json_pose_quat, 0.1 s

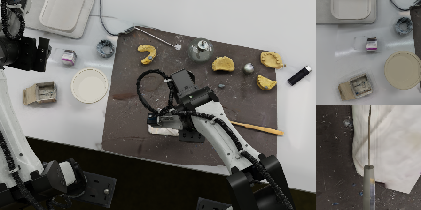R 212 -53 50, -3 -2 -100, 99 15 -3, 7. L 261 339 310, 47 -1 -88, -2 -100 0, 94. Camera 4 -10 1101, 23 5 -97, 22 -98 0
{"right": {"position": [0.212, -0.053, 0.050], "rotation": [0.007, -0.653, -0.757, 0.017], "gripper": 0.007}, "left": {"position": [0.261, 0.339, 0.310], "rotation": [0.001, 0.970, -0.008, 0.244], "gripper": 0.094}}

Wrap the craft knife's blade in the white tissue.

{"right": {"position": [0.216, -0.047, 0.059], "rotation": [-0.002, -0.657, -0.754, 0.008], "gripper": 0.002}}
